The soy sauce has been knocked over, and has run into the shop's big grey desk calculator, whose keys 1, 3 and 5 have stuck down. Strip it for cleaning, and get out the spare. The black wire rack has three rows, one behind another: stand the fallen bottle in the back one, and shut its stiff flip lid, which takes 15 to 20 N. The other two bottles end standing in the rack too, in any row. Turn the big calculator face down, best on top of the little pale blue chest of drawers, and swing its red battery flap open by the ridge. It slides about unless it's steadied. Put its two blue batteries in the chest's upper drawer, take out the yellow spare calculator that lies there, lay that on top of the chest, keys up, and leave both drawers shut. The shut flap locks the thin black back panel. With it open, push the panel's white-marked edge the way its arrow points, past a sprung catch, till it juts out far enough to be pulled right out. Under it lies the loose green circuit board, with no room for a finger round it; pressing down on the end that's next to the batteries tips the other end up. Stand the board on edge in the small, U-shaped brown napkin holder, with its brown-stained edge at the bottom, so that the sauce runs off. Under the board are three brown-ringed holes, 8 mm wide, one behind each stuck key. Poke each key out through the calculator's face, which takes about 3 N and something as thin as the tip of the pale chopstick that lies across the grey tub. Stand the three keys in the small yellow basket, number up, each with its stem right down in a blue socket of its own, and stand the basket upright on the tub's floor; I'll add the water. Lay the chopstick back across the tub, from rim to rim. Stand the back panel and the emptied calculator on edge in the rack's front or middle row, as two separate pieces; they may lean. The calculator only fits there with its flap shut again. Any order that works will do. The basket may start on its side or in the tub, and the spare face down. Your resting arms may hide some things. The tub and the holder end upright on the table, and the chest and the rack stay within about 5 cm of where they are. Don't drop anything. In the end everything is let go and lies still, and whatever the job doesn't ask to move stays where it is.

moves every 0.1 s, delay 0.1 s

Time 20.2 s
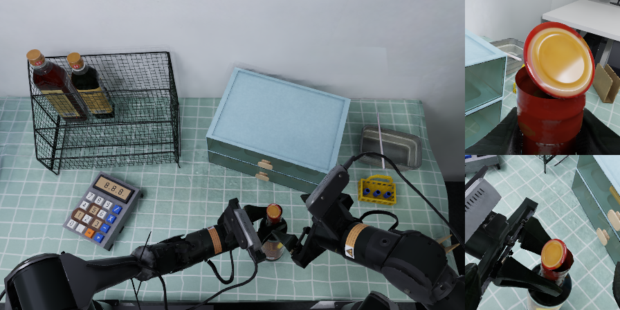C565 R529654290449574545566500575080 L530683298591519538541486410030

R516520486491500490500 L500504495504501502490
R513516488493500491500 L499504499502499502490
R510512491494500493500 L498503500501499501490
R508508493496500495500 L498503500501499501490
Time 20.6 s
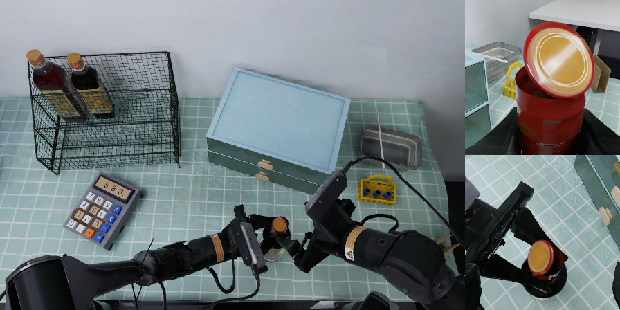C565 R531657288454579540566500575080 L532683293592518534535496407030

R505505496498500497500 L498503500501499501490
R503502498 L498503500501499501490
L499503500501499501490
L498502502
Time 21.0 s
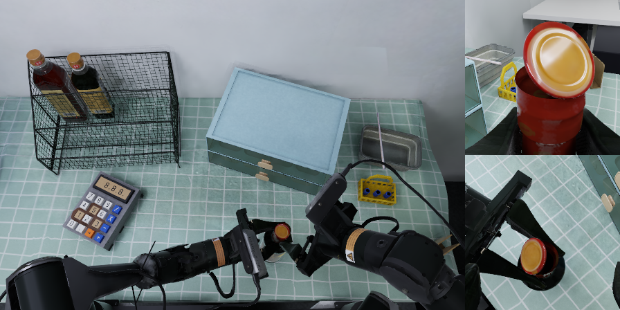C565 R533659287456582538566500575080 L533683290593519532532501405030

L497502504
L497502505
L497503506498497500490
L497503506498497500490
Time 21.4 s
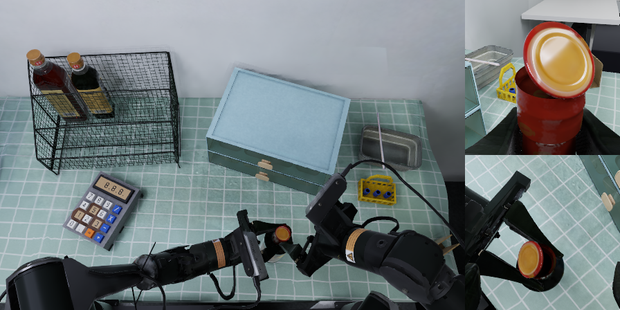C565 R533659286457582537566500575080 L533683290593518532532502405030

L497502505
L498502504
L498502503
L498502503
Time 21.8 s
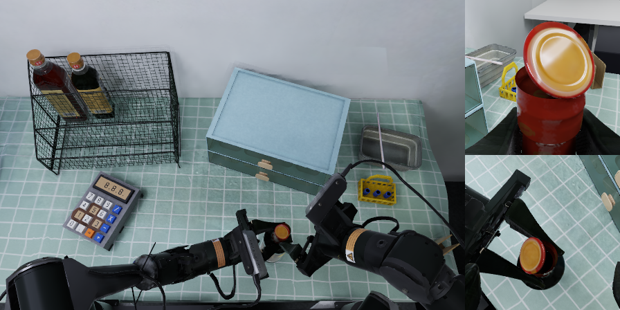C565 R533659287457582538566500575080 L533683290593518533533501406030

L499502502
L499502501
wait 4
R496502503500500501460
R493504505501501502460
R490505507502501503460
R488505509502501503460
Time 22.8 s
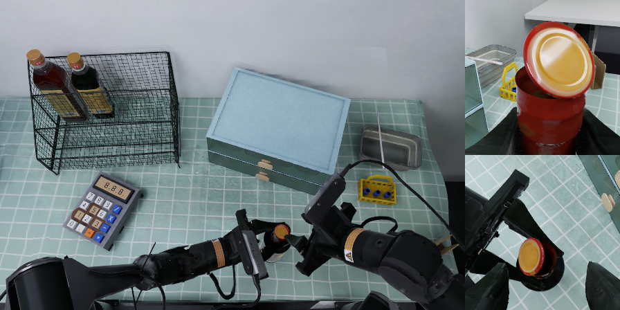C565 R532660287456581538566500575040 L533683290593518533533501406030

R488506509502500503466
R489507508502500503485
R492510506
R494511504
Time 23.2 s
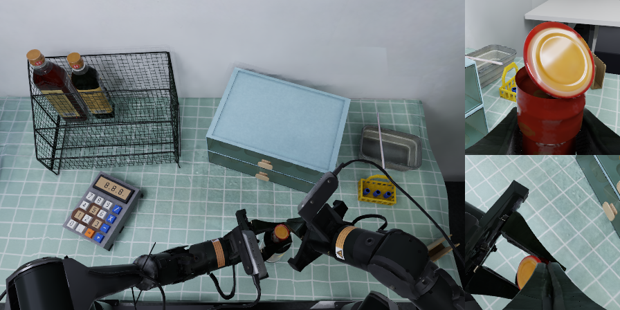C565 R529663289455580540566501575000 L533683290593518533533501406030

R503517500498501496500
R510522497495501492500
R516527495493502488500
R521535491490502484500
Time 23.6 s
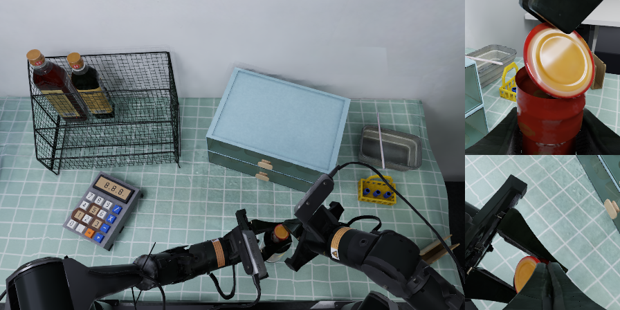C565 R529666290455580540567500575000 L533683290593518533534501406030

R526543489488502480500
R532552487485502476500
R531552484484502477500
R500500500500500500500
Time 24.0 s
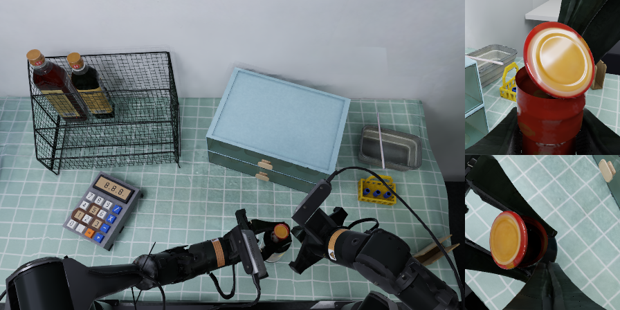C565 R535674288469589534568496573000 L532683290593518533534500406030

R500500500500500500500
R496492504502500503500
R498495502
R498495501
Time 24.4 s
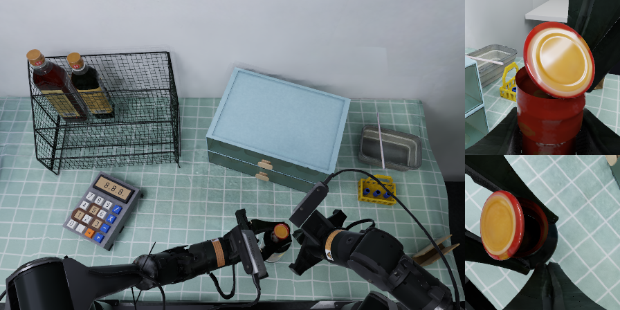C565 R536677287472591532568495573000 L532683290593518533534500406030

R500486499502500503514
R501476498503500504509
R501467498505499508500
R500463498506499512500
R496464500508498515500
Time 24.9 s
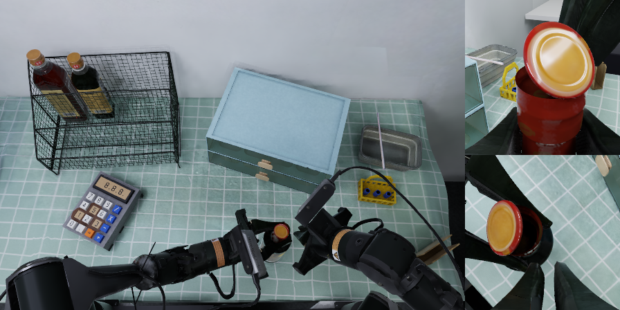C565 R536671288468588535568495573008 L532683290593518533534500406030

R491465501508497516500
R485475504506498512500
R482483506505498509500
R483489506503499506500
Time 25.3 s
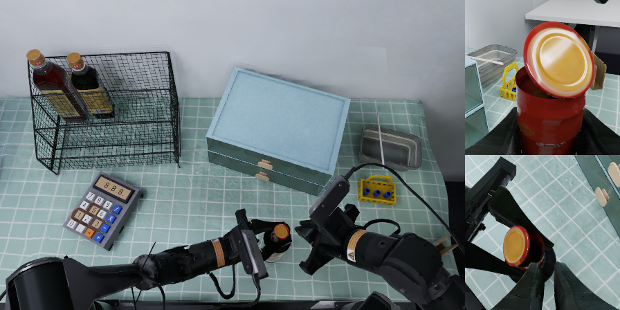C565 R535663288457581540567499574008 L532683290593518533534500406030

R488492505502500504500
R490494505
R490495506
R489495506
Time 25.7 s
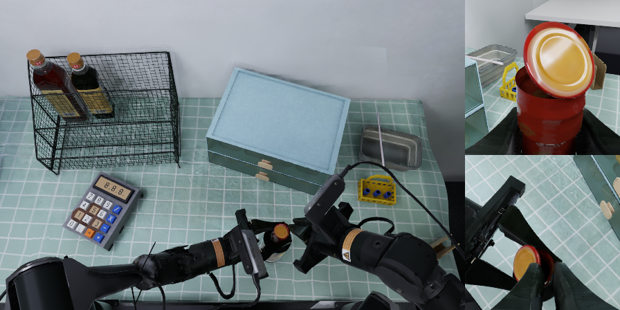C565 R531662289454579541567501575008 L532683290593518533534500406030

R489495506
R489495506
R491495505
R493495504
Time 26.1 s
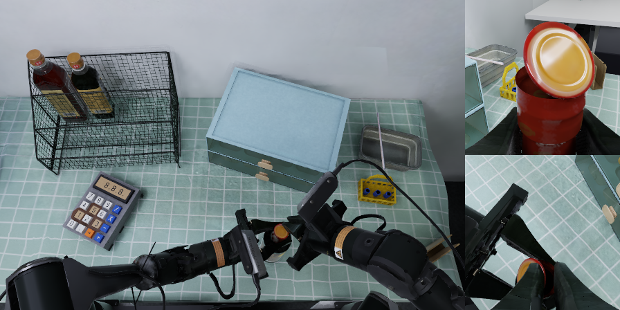C565 R529662290454579541567501574008 L532683290593518533534500406030

R495494503
R496494503
R496494503
R497494503
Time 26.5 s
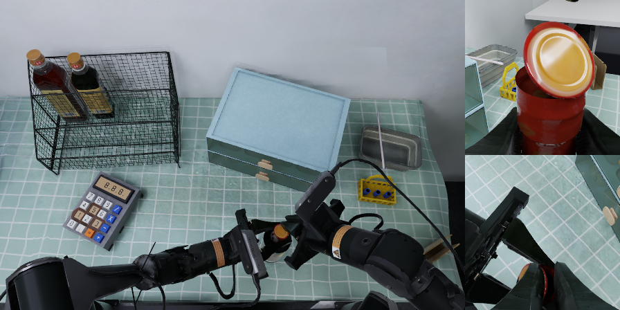C565 R528662290454579541567501574008 L532683290593518533534500406030

R497495502
R498497501
hold
hold
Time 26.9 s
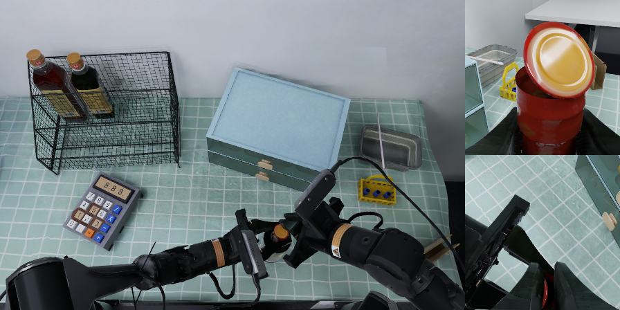C565 R527661291453578542567501574008 L532683290593518533534500406030

hold
R500506501500500499500
R500512502499499498500
R500515502
R500517500
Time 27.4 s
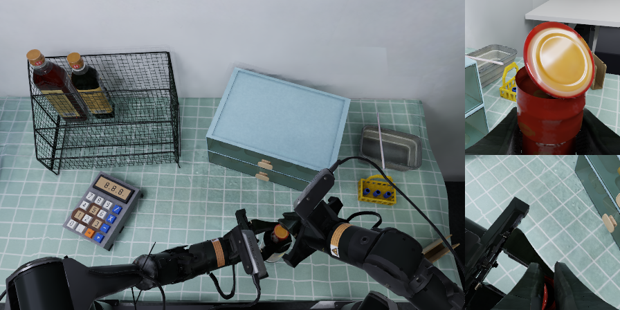C565 R527662291453578542567500574008 L532683290593518533534501406030

R500512499
R500508499
R502509497498500498500
R504513496497500496500
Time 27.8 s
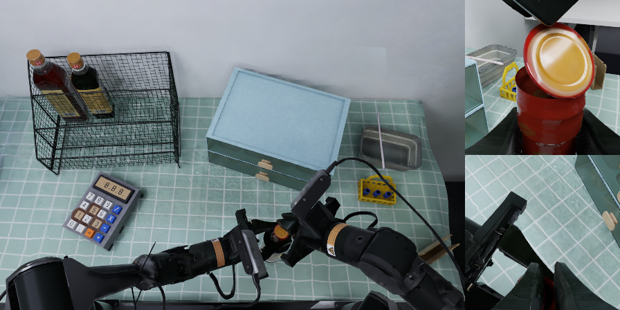C565 R527664292454578542566500575008 L532683290593518533534501406030

R506516496496500495500
R507516496495500495500
R507515496495500495500
R508516495495500494500
